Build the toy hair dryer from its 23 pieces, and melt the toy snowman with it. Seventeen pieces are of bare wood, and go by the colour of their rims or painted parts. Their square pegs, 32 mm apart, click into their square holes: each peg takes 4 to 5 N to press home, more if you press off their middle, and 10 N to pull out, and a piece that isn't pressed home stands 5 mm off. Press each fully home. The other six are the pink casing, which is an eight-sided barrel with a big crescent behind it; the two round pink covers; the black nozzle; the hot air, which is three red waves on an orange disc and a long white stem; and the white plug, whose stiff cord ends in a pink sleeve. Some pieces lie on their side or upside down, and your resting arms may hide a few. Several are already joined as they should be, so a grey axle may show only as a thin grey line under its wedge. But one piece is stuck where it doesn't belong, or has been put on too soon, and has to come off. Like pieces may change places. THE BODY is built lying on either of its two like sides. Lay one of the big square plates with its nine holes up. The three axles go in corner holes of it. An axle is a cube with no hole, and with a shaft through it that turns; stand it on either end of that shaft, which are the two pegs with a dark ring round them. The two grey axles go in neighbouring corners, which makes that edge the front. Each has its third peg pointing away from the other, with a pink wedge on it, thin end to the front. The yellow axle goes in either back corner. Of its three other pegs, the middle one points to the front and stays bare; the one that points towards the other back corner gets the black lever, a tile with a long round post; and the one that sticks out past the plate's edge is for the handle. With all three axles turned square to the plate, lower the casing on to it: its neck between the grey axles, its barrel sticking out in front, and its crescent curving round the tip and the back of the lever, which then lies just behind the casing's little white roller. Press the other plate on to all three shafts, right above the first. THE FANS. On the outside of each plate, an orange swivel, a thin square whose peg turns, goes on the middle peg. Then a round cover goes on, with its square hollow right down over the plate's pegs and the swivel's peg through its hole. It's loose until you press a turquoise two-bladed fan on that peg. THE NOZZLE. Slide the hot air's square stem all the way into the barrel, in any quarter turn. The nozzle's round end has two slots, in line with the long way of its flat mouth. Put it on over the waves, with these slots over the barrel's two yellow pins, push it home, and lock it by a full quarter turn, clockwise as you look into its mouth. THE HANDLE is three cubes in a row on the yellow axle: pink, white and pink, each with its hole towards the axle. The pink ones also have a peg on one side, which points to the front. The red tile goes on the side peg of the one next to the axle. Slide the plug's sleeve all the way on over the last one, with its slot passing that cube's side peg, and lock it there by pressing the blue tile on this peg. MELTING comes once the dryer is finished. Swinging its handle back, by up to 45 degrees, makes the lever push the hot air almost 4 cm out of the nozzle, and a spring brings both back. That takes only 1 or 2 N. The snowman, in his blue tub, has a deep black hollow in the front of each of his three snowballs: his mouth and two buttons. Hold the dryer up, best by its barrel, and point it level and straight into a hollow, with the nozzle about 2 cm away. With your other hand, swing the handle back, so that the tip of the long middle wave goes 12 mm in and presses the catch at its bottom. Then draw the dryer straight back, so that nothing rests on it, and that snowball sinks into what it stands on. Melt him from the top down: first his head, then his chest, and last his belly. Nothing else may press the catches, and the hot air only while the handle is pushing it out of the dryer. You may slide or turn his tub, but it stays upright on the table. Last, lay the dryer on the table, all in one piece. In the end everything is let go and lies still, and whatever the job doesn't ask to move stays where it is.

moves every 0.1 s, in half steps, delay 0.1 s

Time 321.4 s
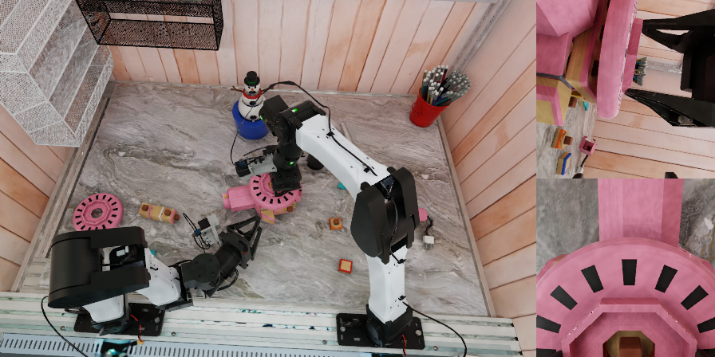C560 R506683354480598497479499598069 L497682327562508578492402516043

R502512500
R502512500
R502512500
R502512500
R502512500
R502510500
R502510500
R502508500
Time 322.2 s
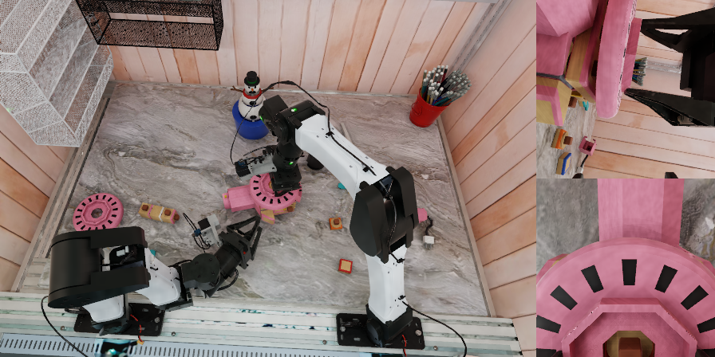C560 R507684354480598496479500598069 L497682327562508578492402516043

R502508500
R502506500
hold
hold
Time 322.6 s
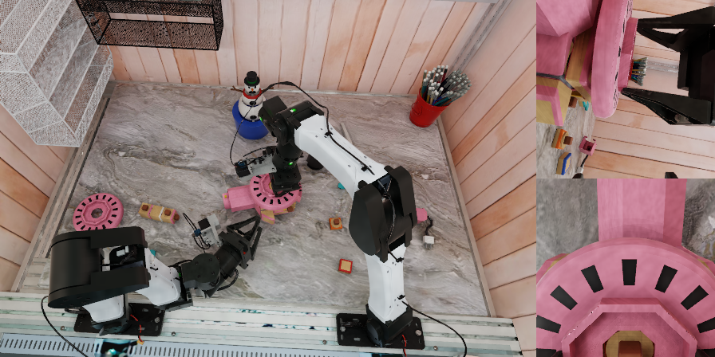C560 R507684354481598496479500598069 L497682327562508578492402516043

hold
R499516504502500502490
R497530507
R494530501
R493522497
R501522492
R507522491
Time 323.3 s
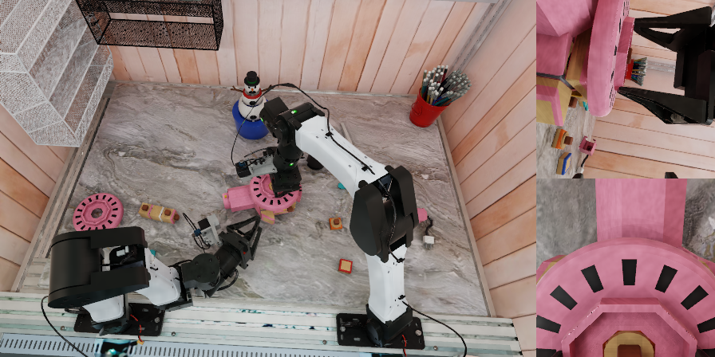C560 R507685354480598496479500598069 L497682327562508578492402516043

R510522496
R511524502
R506512501
R500502498
